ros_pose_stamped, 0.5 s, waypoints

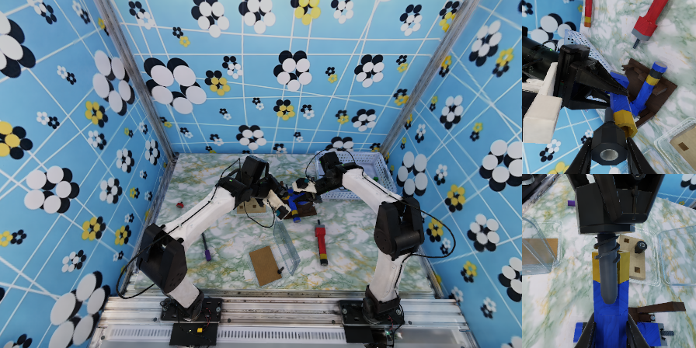R 362 -61 168, -6 81 -58, 96 21 19, 26. L 335 -2 236, 32 -71 -62, -32 54 -78, 28. Camera -124 65 896, 64 1 -77, 1 -100 0
right_pose: {position: {x: 0.3616, y: -0.0613, z: 0.1679}, orientation: {x: -0.524, y: -0.719, z: -0.349, w: 0.293}}
right_gripper: {position: 0.0259}
left_pose: {position: {x: 0.3350, y: -0.0024, z: 0.2359}, orientation: {x: -0.222, y: 0.873, z: -0.427, w: 0.075}}
left_gripper: {position: 0.0279}

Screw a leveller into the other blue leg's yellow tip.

right_pose: {position: {x: 0.3602, y: -0.0581, z: 0.1726}, orientation: {x: -0.517, y: -0.716, z: -0.357, w: 0.303}}
right_gripper: {position: 0.0004}
left_pose: {position: {x: 0.3211, y: 0.0189, z: 0.2591}, orientation: {x: -0.250, y: 0.872, z: -0.416, w: 0.058}}
left_gripper: {position: 0.0000}
